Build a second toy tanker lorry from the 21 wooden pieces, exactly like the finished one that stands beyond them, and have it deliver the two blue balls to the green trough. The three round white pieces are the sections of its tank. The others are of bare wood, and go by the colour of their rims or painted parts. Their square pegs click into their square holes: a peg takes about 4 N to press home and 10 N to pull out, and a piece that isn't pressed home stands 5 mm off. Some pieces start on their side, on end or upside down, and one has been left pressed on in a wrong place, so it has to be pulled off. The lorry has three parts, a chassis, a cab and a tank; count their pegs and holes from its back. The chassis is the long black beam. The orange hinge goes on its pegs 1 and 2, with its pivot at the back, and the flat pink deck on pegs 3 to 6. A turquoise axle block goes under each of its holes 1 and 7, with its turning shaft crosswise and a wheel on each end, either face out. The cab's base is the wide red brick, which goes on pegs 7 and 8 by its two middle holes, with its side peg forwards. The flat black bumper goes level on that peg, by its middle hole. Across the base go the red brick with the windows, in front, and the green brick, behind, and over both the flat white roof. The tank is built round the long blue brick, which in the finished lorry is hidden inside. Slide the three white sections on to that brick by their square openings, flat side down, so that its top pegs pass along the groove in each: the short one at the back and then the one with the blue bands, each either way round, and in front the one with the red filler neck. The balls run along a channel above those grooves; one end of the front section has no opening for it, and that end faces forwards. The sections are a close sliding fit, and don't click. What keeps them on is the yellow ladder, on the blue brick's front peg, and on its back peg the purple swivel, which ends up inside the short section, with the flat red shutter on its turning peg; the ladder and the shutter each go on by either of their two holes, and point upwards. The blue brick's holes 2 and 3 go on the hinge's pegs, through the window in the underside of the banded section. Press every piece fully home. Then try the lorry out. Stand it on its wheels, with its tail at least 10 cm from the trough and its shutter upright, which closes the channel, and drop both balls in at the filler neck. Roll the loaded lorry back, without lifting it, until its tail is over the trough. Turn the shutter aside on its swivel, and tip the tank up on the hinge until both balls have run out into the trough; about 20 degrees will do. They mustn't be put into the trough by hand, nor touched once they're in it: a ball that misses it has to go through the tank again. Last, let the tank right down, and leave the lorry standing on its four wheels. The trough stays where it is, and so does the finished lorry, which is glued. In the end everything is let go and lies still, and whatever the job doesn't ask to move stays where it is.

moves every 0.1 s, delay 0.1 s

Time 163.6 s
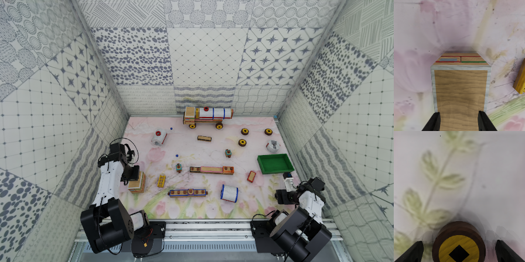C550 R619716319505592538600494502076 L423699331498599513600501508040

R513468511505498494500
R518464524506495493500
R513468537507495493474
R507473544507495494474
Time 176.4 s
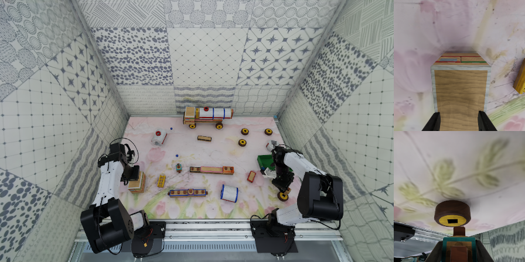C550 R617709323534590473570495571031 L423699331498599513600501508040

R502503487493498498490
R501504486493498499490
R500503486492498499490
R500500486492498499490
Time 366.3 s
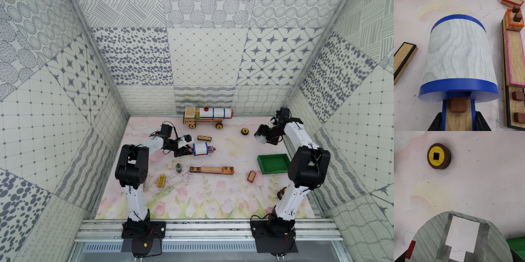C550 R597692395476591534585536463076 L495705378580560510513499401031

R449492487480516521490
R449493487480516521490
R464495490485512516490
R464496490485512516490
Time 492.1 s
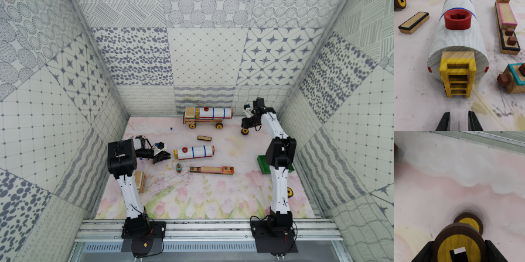C550 R583702428486589543596502527051 L463718376589544512513500401019

R468473485503500499490
R476472490504500498490
R474469491505500499490
R474472488505500499490
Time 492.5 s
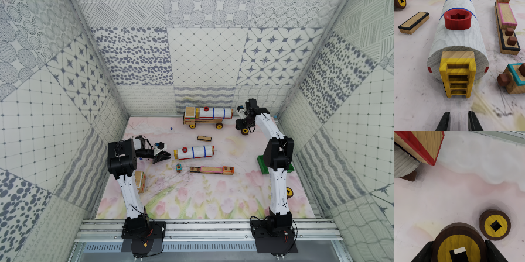C550 R572700424485590541595503530051 L463718376589544512513500401019

R470474483504500499490
R478474488505501499490
R475473488506500499490
R475474486505500499490
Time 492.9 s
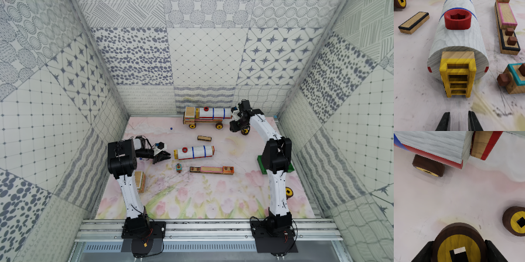C550 R561699418483590541594503533051 L463718376589544512513500401019

R471475482505500499490
R478475488505501499490
R477476485505501499490
R477477484505501499490
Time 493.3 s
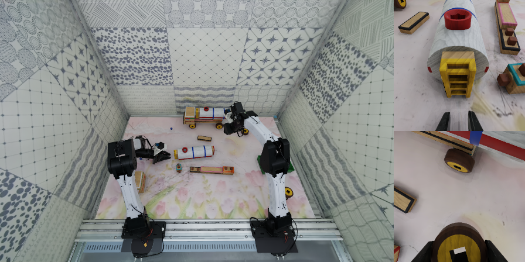C550 R550697412483590540594502535051 L463718376589544512513500401019

R474478479505500499490
R480477485505501499490
R478477484506500500490
R478478483506501500490
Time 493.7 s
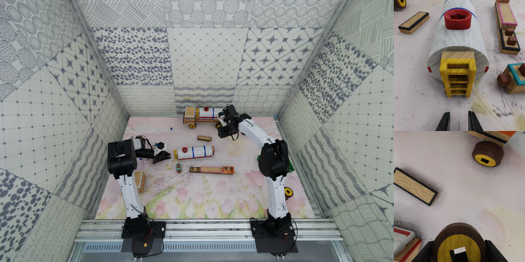C550 R541697405482590539593502538051 L463718376589544512513500401019

R475480477505501500490
R481478484505501500490
R480478483505500500490
R481480481505501500490
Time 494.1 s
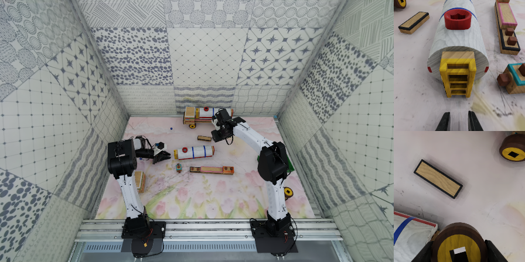C550 R531696397481590538591502541051 L463718376589544512513500401019

R478482475505501500490
R483482481505501500490
R481481481506500501490
R482482481506501501490
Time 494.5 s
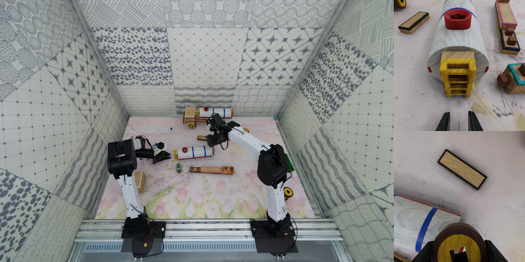C550 R524697389481591537590502543051 L463718376589544512513500401019

R480484475506501500490
R485482482506501500490
R483483480506501501490
R484484479506501501490
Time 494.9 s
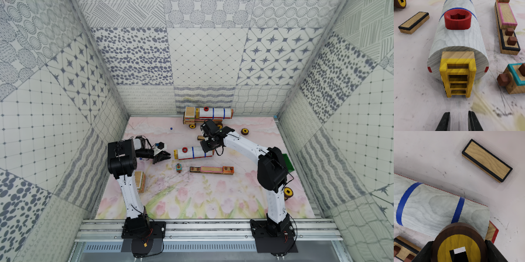C550 R517697380480591537589501545051 L463718376589544512513500401019

R483486473505501501490
R487485481505501501490
R486485479506501501490
R487487478506501501490
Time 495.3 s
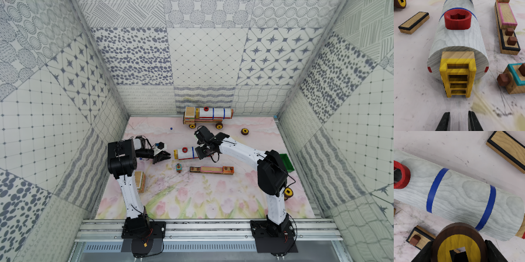C550 R509698370479591537588501548051 L463718376589544512513500401019

R485489472506501501490
R487486479506501502490
R488488479506501502490
R490489478506501502490
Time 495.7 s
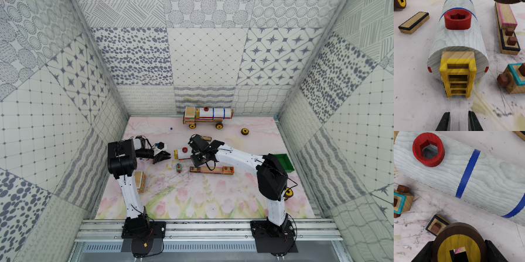C550 R503700359478591536586501551051 L463718376589544512513500401019

R489492473506501502490
R491490480506501502490
R491492479506500503490
R493494478506501503490
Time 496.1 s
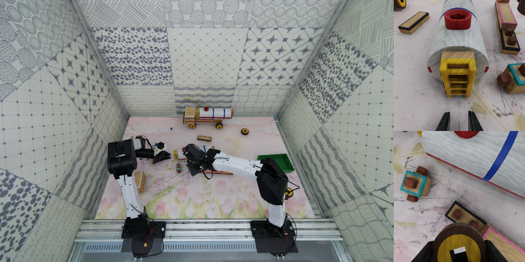C550 R499703350478591536585500553051 L463718376589544512513500401019

R494497472506500503490
R494493480506500503490
R496496481507500504490
R500500483507501505490
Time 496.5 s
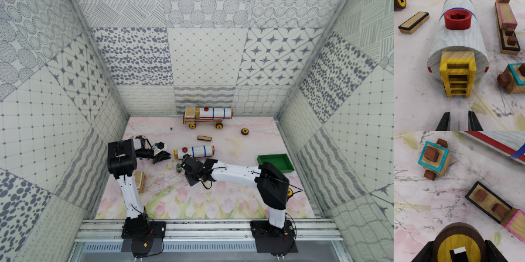C550 R497707339476591535583500556051 L463718376589544512513500401019

R503504480507500504490
R500499485506500504490
R501497493507501505490
R504495501507502506490
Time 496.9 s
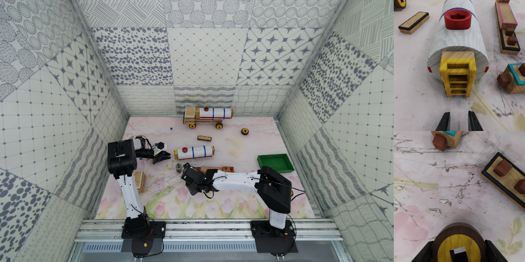C550 R499714330475590535581500559051 L463718376589544512513500401019

R508497502507502505490
R506495503506501504490
R502491504506501504490
R499490505506501504490
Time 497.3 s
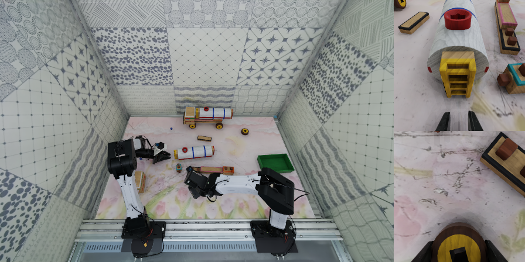C550 R502718328474590536581500559051 L463718376589544512513500401019

R498491506506501504490
R499494505505501503490
R499495506505501502490
R499497505505501502490
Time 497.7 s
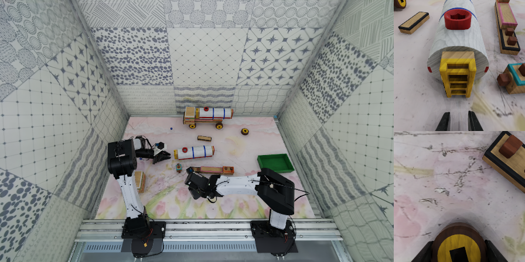C550 R501719328472589537581501559051 L463718376589544512513500401019

R500497505505501501490
R502498505504501500490
R502496506504501500490
R502496506504501500490
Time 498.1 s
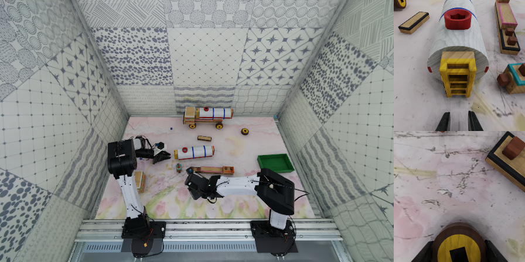C550 R501719328470588537581502559051 L463718376589544512513500401019

R503496505504501499490
R503496505504501499490
R503496505503501499490
R502497503
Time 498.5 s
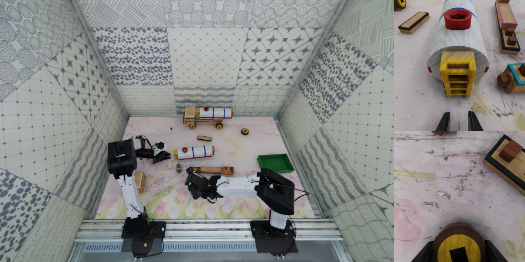C550 R501719329471587539581501559051 L463718376589544512513500401019

R501497502
R501497501
R500498500
R500498500
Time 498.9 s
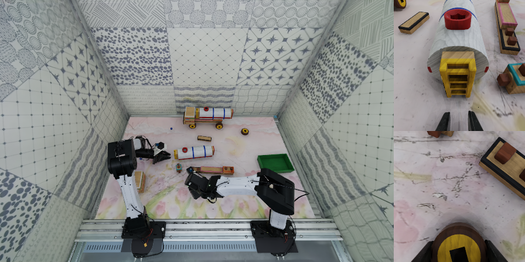C550 R501719330472587540582499558051 L463718376589544512513500401019

R500497500
R500498500
R500498500
hold
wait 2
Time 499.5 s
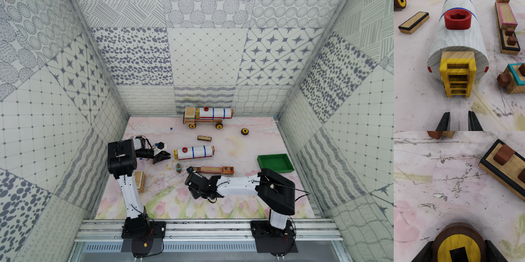C550 R501718330471587541581499558051 L463718376589544512513500401019

hold
R500503500
R500506500
R500506500
R499505500
R498504501
R497503501
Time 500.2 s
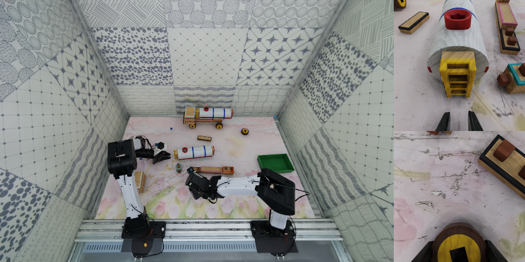C550 R502719329472587541581499558051 L463718376589544512513500401019

R498503501
R498504500
R499504500
R500504500
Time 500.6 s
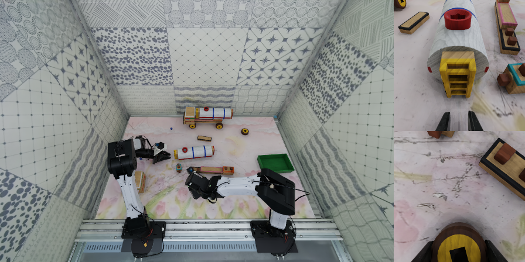C550 R501718330471586541581500558051 L463718376589544512513500401019

R500505499
R500505499
R500504499
hold
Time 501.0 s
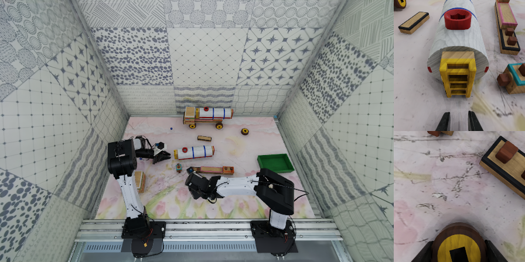C550 R501719330471587541581500558051 L463718376589544512513500401019

hold
hold
R500499500500500500526
R500499500500500500526
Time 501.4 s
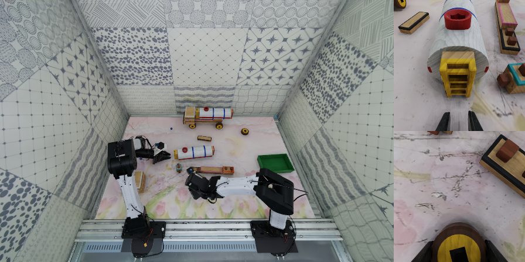C550 R501720330471587541581499558053 L463718376589544512513500401019

R500499500500500500523
hold
hold
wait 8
R501490498501500503500 L495492502500500500530
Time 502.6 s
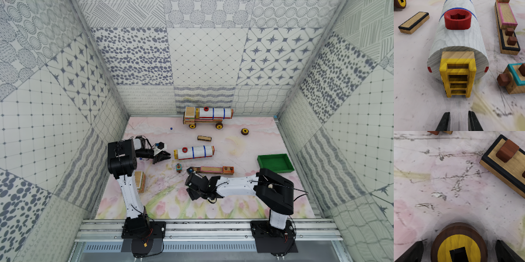C550 R501720330471587541581499558075 L463718376589544512513500401019

R502480496502500505500 L490484503500500500530
R509464496502503506500 L484469505500500500516
R515451496501505507500 L478458505
R526455503500509505500 L482462501500496500500
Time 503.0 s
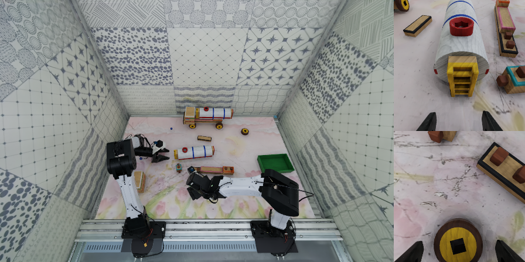C550 R502714329468585542582502558075 L460713377589543512513500401048

R536467510498512502500 L489469496500493500500
R542479515497515499500 L496476493500490500500
R538490513496513497500 L498484497500491499500
R538493513496512498500 L496488503501488499500
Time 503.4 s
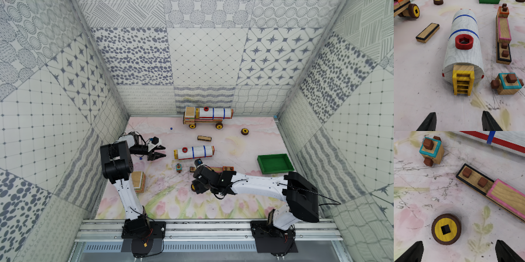C550 R509701333468583545587506550075 L457705375588544517519499402048

R539493515497511499500 L495490507502486499500
R543491520497512500500 L495488505503484499500
R535492515497510500500 L495486509505486499500
R533493514497508500500 L494485512506486499500
